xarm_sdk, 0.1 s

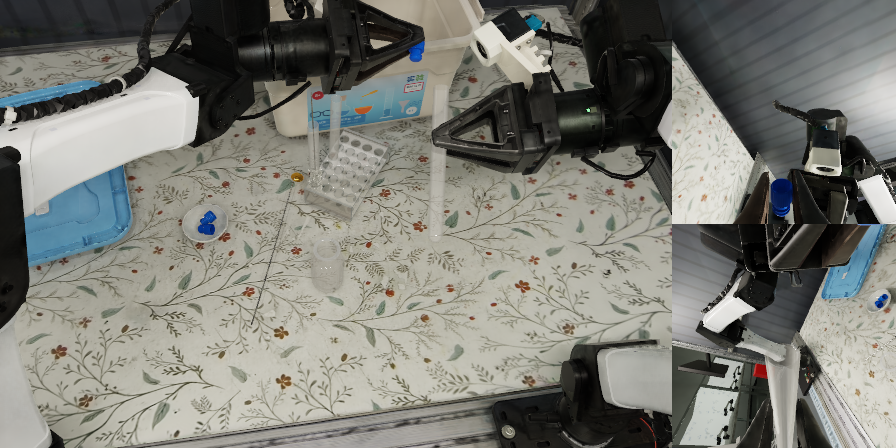R 210 -148 294, 10 98 -15, 37 -17 -91, 13. L 336 -136 307, 6 -100 -5, -43 -7 90, 14. Camera -141 8 711, 54 -8 -84, -14 -99 0
right.set_servo_cartesian([210.2, -148.1, 293.5, -99.2, -22.2, -2.1])
right.set_gripper_position(124)
left.set_servo_cartesian([336.5, -136.1, 307.3, 93.5, -25.6, 1.8])
left.set_gripper_position(133)

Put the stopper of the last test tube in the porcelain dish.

right.set_servo_cartesian([252.7, -145.0, 261.8, -102.8, -38.0, 0.2])
right.set_gripper_position(0)
left.set_servo_cartesian([318.9, -71.8, 266.4, 109.9, -39.9, -7.6])
left.set_gripper_position(0)
